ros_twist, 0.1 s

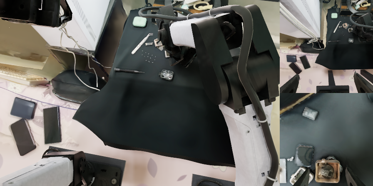R 459 -26 29, 34 -24 -91, -58 -81 -1, 59. L 269 243 426, 45 -1 -89, -2 -100 0, 92. Camera 60 6 681, 32 15 -94, 18 -98 -9

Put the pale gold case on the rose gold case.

right_twist: {linear: {x: 0.035, y: 0.017, z: 0.127}, angular: {x: 0.11, y: -0.16, z: 0.00}}
right_gripper: {position: 0.060}
left_twist: {linear: {x: 0.000, y: 0.000, z: 0.000}, angular: {x: 0.00, y: 0.00, z: 0.00}}
left_gripper: {position: 0.092}
